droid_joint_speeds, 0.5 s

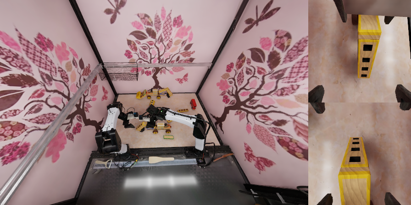R joints 58 111 96 -46 -15 -26, 214 126 151, 3 54 -84, 100 -3 1, 63. L joints 10 82 69 -84 35 100, 226 243 170, 0 -58 -82, -100 -1 1, 88. Camera -140 80 871, 64 -3 -77, -4 -100 0

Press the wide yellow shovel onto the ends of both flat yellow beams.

[-0.01, -0.01, 0.00, -0.01, 0.00, 0.00, 0.31, 0.00, 0.00, 0.00, 0.00, 0.00, 0.00, 0.05]
